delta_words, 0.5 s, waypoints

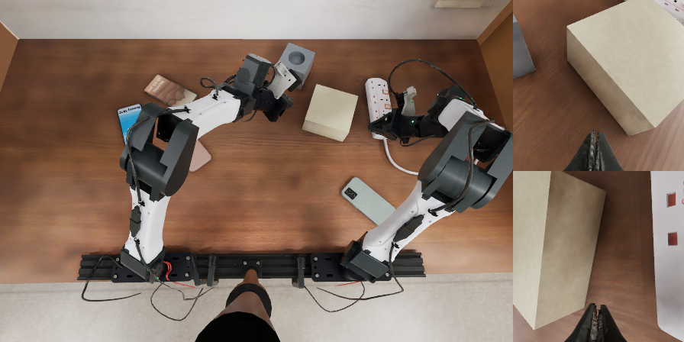R 349 747 407, -57 72 39, 76 65 -8, 0. L 103 718 462, 72 62 30, 50 -17 -85, 0. Camera 806, 1 94 34, 100 -1 0

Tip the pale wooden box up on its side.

R left 4 away 1 tipaway 1 ccw 1 tipleft 2 L left 5 down 5 away 33 tipaway 12 cw 20 tipright 12
